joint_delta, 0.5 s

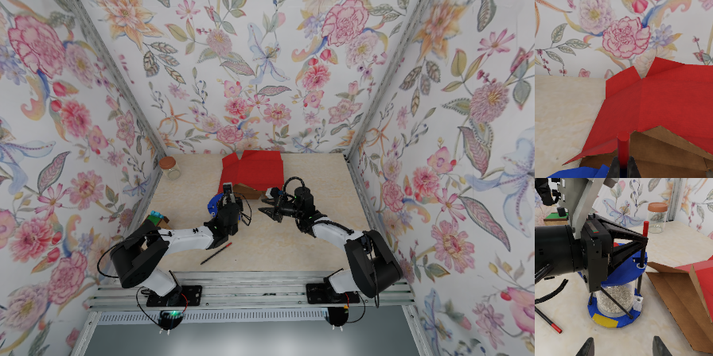R joints 25 82 37 26 -45 -13, 296 -38 180, 31 92 -23, 95 -32 -1, 41. L joints -48 92 40 39 -55 -10, 365 105 178, 98 13 -14, 13 -99 -3, 6. Camera -121 -50 881, 63 -1 -78, -2 -100 0

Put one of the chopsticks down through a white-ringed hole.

R500500500500500500499 L501546473576499498494
